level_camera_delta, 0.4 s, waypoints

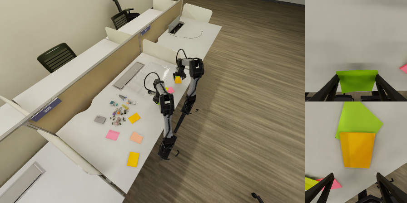R 289 963 915, -1 100 1, 100 1 9, 93. L 54 962 632, 1 100 1, 49 -2 87, 74. Camera 1016, 0 84 54, 100 0 0

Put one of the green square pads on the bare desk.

R502498503499502499500 L498495500498500501489
